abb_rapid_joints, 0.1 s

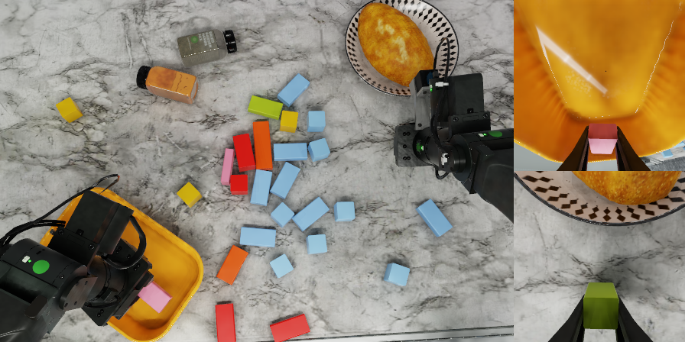R joints 3 99 57 -25 1 3, 378 -282 29, 38 0 -92, 1 -100 0, 29. L joints -28 75 46 -59 13 -77, 160 176 63, -7 -21 -97, 75 -65 9, 28. Camera 152 -3 749, 25 -1 -97, -6 -100 0
T_ROB_R: MoveAbsJ [3.4,99.4,57.3,-25.0,0.7,3.2], vmax, fine, tool0;
T_ROB_R: g_MoveTo 28.6;
T_ROB_L: MoveAbsJ [-27.6,74.7,45.6,-59.0,13.4,-76.5], vmax, fine, tool0;
T_ROB_L: g_MoveTo 28.2;

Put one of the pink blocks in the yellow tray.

T_ROB_R: MoveAbsJ [3.4,99.4,57.3,-25.0,0.6,3.2], vmax, fine, tool0;
T_ROB_R: g_MoveTo 0.0;
T_ROB_L: MoveAbsJ [-25.7,72.7,41.7,-53.2,14.0,-78.4], vmax, fine, tool0;
T_ROB_L: g_MoveTo 0.0;
